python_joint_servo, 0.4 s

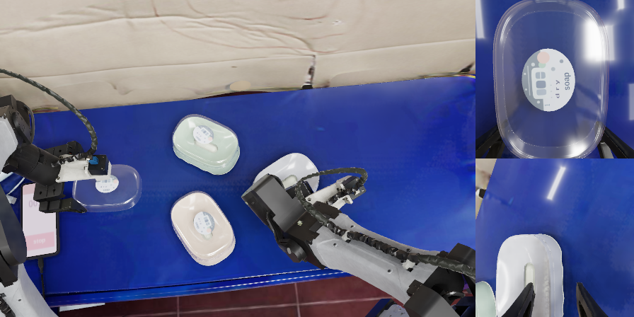R joints 38 80 34 -25 35 101, 260 -165 49, 56 -28 -78, -80 -43 -42, 43. L joints 13 117 77 -59 23 109, 336 260 23, -6 -41 -91, -100 8 2, 87. Camera -27 -8 932, 40 -4 -92, -10 -100 0
right.servo_j([0.671, 1.394, 0.592, -0.435, 0.605, 1.764])
right.gripper.move(0.043)
left.servo_j([0.219, 2.039, 1.336, -1.025, 0.397, 1.906])
left.gripper.move(0.087)

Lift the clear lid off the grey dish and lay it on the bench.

right.servo_j([0.632, 1.441, 0.547, -0.279, 0.553, 1.685])
right.gripper.move(0.038)
left.servo_j([0.224, 2.039, 1.342, -1.022, 0.398, 1.911])
left.gripper.move(0.093)
